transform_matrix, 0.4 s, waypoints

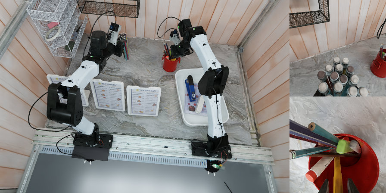R 499 -92 129, 22 27 -94, 44 -88 -15, 26. L 459 196 260, 85 -41 -32, -43 -90 1, 31. Camera -188 38 921, 46 2 -89, 8 -100 2
right matrix: 0.870 0.442 0.218 0.499 0.381 -0.884 0.270 -0.092 0.312 -0.152 -0.938 0.129; gripper: 0.026
left matrix: 0.298 -0.430 0.852 0.459 -0.129 -0.903 -0.410 0.196 0.946 0.012 -0.325 0.260; gripper: 0.031

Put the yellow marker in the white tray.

right matrix: 0.881 0.431 0.193 0.494 0.378 -0.889 0.259 -0.093 0.284 -0.155 -0.946 0.117
left matrix: 0.300 -0.424 0.855 0.459 -0.134 -0.906 -0.402 0.196 0.944 0.006 -0.329 0.260; gripper: 0.000
